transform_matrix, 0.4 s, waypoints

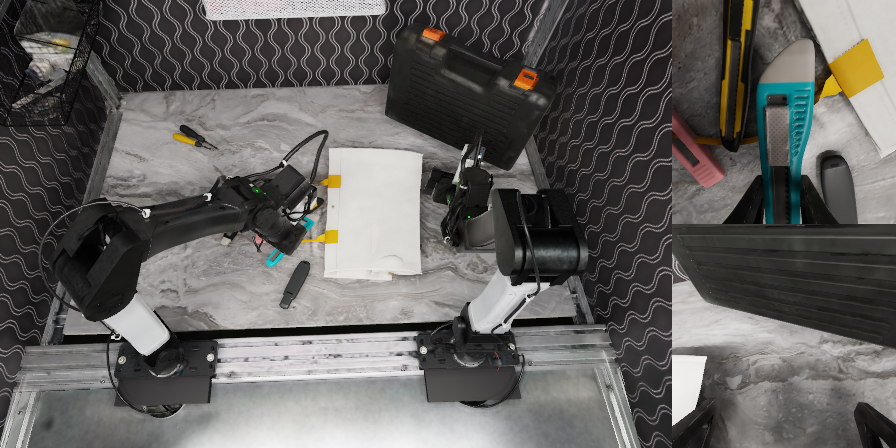R 393 -329 65, 90 -10 -43, -18 -97 -16, 95. L 239 58 62, 19 -15 -97, -61 -80 0, 27. Camera -163 -41 885, 47 -1 -88, -3 -100 -1
right matrix: 0.403 -0.184 0.896 0.393 -0.220 -0.970 -0.101 -0.329 0.888 -0.157 -0.432 0.065; gripper: 0.095
left matrix: 0.771 -0.607 0.193 0.239 -0.588 -0.795 -0.149 0.058 0.244 0.001 -0.970 0.062; gripper: 0.027

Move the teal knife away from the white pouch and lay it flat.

right matrix: 0.403 -0.184 0.897 0.394 -0.220 -0.970 -0.101 -0.329 0.888 -0.157 -0.431 0.066
left matrix: 0.918 -0.325 0.228 0.284 -0.315 -0.946 -0.080 0.199 0.241 0.001 -0.970 0.074; gripper: 0.011
